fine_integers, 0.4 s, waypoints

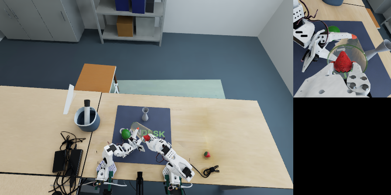R 142 -38 130, 51 55 -66, 86 -32 39, 30. L 181 -6 73, 66 -75 -4, -42 -32 -85, 71. Camera -138 -23 971, 55 0 -83, 5 -100 3
14224,-3761,13031,-21382,-17599,-12335,3039,18081,-586,7299,-13008,17652,-20905,7073

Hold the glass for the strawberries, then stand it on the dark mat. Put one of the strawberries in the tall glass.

14443,-3524,12754,-21370,-17590,-12361,0,18055,-581,7287,-13017,17664,-20891,2958
